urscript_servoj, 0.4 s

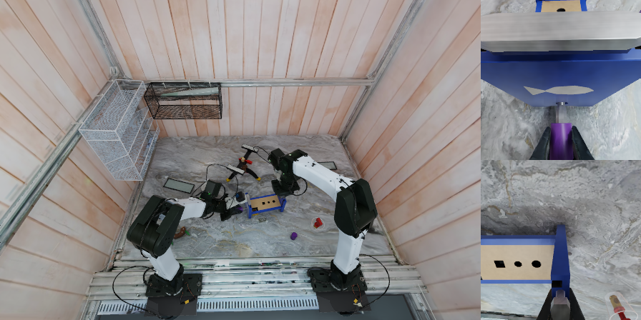R joints 29 110 91 -71 1 19, 314 -132 95, -1 -1 -100, 18 -98 1, 12. L joints -25 98 41 3 38 43, 283 59 30, 14 -75 -64, -98 -18 -1, 20. Camera -117 59 880, 63 -1 -78, -2 -100 0
servoj([0.5107, 1.9174, 1.5804, -1.2420, 0.0106, 0.3300]) # right
rq_move(222) # right
servoj([-0.4284, 1.7165, 0.7156, 0.0455, 0.6711, 0.7445]) # left
rq_move(200) # left

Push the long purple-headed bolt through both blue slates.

rq_move(254) # right
servoj([-0.4383, 1.7252, 0.7193, 0.0570, 0.6702, 0.7319]) # left
rq_move(237) # left
